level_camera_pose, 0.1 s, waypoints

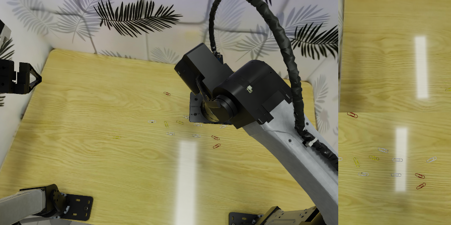R 93 501 207, 1 95 31, 100 0 -5, 47. L -351 448 270, 6 89 46, 99 -1 -11, 93. Camera 746, 0 93 38, 100 0 0
R523625302501595531600500495047 L412612318506589546599499489093

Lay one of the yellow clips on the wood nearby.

R515629302504595530600499490046
